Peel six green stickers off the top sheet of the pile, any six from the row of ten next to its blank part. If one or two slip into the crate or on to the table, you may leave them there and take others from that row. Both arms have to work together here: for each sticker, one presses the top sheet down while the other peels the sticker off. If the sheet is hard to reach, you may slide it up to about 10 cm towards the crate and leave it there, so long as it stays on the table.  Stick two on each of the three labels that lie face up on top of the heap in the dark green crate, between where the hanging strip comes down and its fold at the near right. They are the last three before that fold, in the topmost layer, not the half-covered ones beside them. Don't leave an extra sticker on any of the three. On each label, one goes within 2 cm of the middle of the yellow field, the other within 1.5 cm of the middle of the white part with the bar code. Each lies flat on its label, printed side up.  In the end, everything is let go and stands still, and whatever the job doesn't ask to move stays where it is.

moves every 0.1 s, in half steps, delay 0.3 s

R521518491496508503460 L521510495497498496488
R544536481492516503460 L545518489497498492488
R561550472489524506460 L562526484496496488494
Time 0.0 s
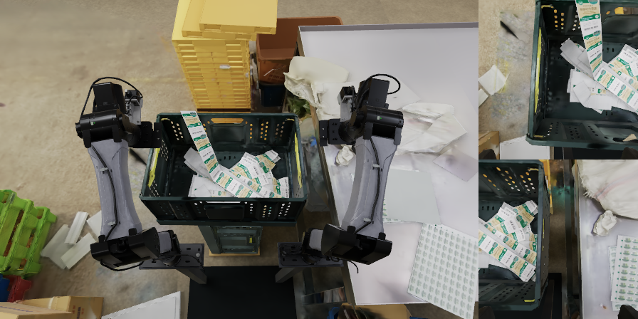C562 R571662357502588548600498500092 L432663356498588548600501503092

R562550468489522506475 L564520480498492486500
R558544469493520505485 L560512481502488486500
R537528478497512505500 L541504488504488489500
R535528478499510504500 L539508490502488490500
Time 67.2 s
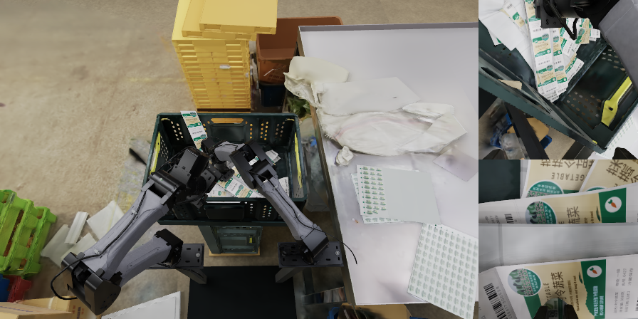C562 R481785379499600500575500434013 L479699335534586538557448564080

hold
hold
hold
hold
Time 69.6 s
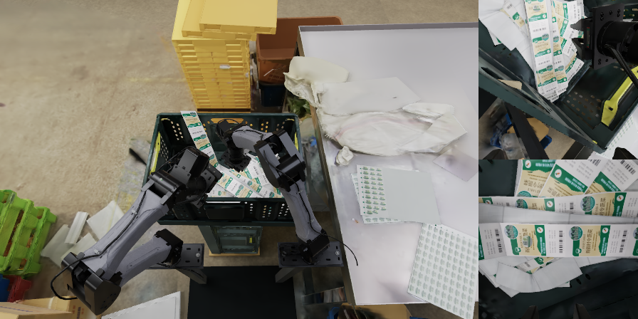C562 R500748374498600501584503446028 L479699335534586538557448564081

R564410470500476498500
R566410470499476496500
R566408468499476496500 L516502500502502498500
R566408466499476496500 L530502499
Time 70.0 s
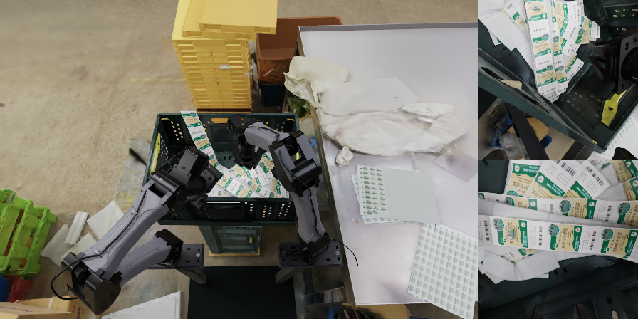C562 R508740371498600501588502453028 L479699335534586538557448564081

R568408465497476496500 L545504501503504495500
R571412465497478496500 L564506506505506495500
R575416464500478498500 L577508512507506495500
R577418464500478498500 L587510515509506495500
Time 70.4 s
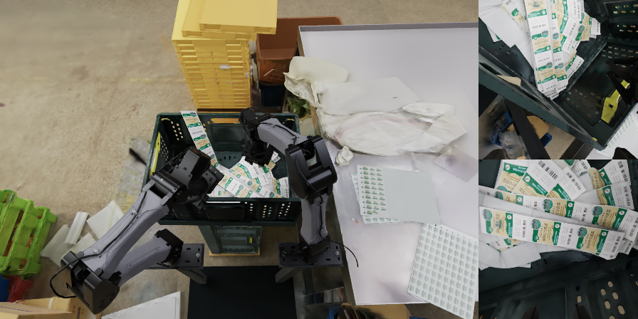C562 R519728368499600500593501463028 L483699333537585537558448563081

R556436467500482498500 L566504518511500494500
R558446471500484498500 L568500520513500492500
R566454470500486498500 L576498521513500492500
R584452469500488498500 L594504518513504492500
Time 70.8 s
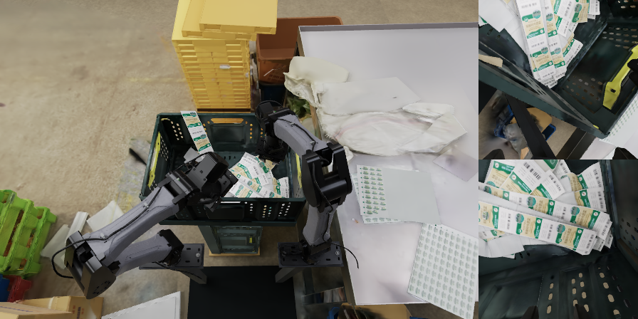C562 R530719366499600500595501469028 L493701332540585534561448559081

R567454474502490498500 L576498519513502492500
R563462476504490499500 L580488522514502488500
R569472475502490498500 L589484523516502487500
R583478475502492498500 L604488518514506488500
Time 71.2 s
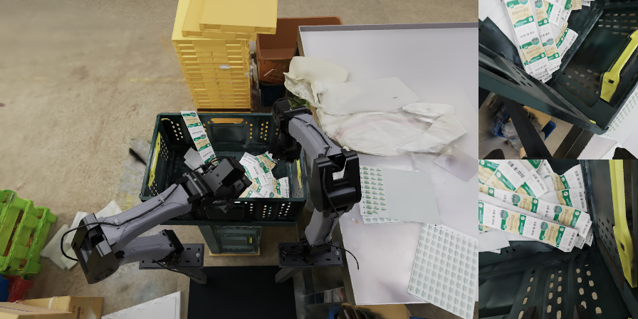C562 R542714363499600499596501472028 L504705332542585533563447556081

R566476482504494499500 L584490517512504488500
R564476482504492499500 L582488518512504488500
R568476481504492499500 L588490517514504488500
R580478480504494497500 L605494514514508488500
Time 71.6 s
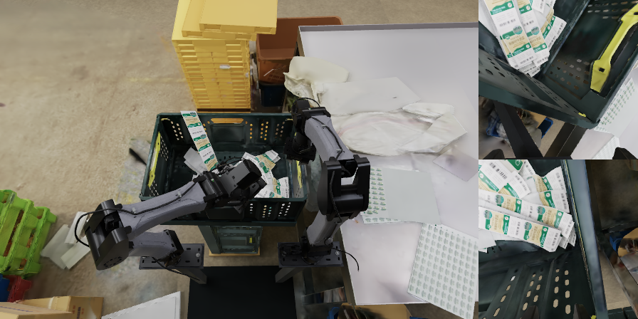C562 R554714361499600498596500472028 L516705332547582533564443552081

R562478480504494497500 L585494513512504488500
R559480479506494497500 L585492513512504488500
R565482476506496497500 L591490512514504488500
R579484474506502497500 L607494510514508488500
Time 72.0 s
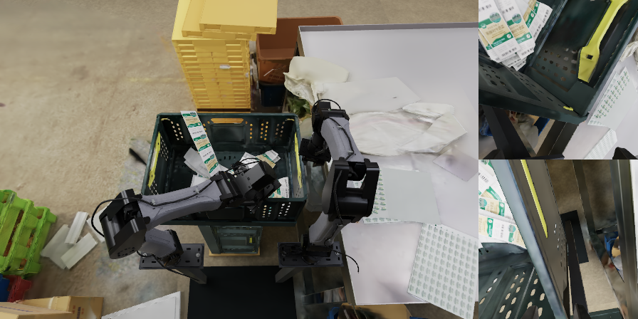C562 R566714360499600498596501472028 L528706332550580532564440548081

R562482482508502497500 L584496509513506490500
R558484483507502495500 L583496512512506488500
R562488480509506495500 L589494511512506488500
R577490476511510492500 L606498508512508488500
